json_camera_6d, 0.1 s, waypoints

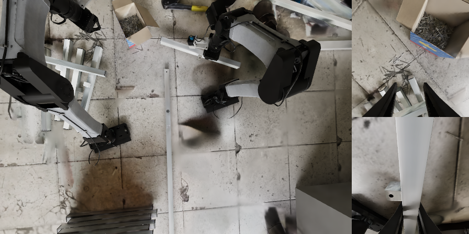R 157 -304 662, -8 -2 100, 28 -96 0, 25. L -336 -379 542, 5 -27 96, 78 61 13, 52. Camera 708, 8 0 -100
{"right": {"position": [0.157, -0.304, 0.662], "rotation": [-0.958, -0.275, -0.079, 0.276, -0.961, -0.003], "gripper": 0.025}, "left": {"position": [-0.336, -0.379, 0.542], "rotation": [0.618, -0.747, -0.245, 0.784, 0.607, 0.129], "gripper": 0.052}}

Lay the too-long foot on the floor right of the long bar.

{"right": {"position": [0.212, -0.286, 0.667], "rotation": [-0.872, -0.484, -0.066, 0.483, -0.875, 0.033], "gripper": 0.000}, "left": {"position": [-0.383, -0.347, 0.527], "rotation": [0.793, -0.596, -0.124, 0.608, 0.787, 0.109], "gripper": 0.052}}
